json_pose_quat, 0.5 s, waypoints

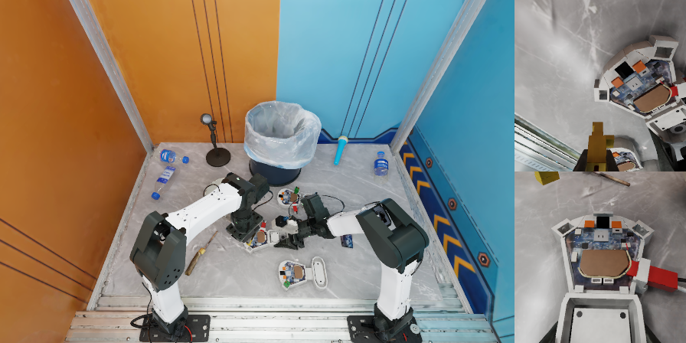R 280 -5 13, -5 84 -54, 100 5 0, 54. L 235 92 102, -14 -9 -99, 75 -66 -4, 12. Camera -123 51 882, 63 1 -77, 1 -100 -1
{"right": {"position": [0.280, -0.005, 0.013], "rotation": [0.347, -0.603, -0.638, -0.330], "gripper": 0.054}, "left": {"position": [0.235, 0.092, 0.102], "rotation": [0.013, 0.908, 0.411, -0.081], "gripper": 0.012}}

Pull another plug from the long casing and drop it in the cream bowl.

{"right": {"position": [0.271, -0.020, -0.011], "rotation": [0.326, -0.644, -0.631, -0.284], "gripper": 0.012}, "left": {"position": [0.368, 0.151, 0.138], "rotation": [0.047, 0.957, 0.280, 0.060], "gripper": 0.000}}
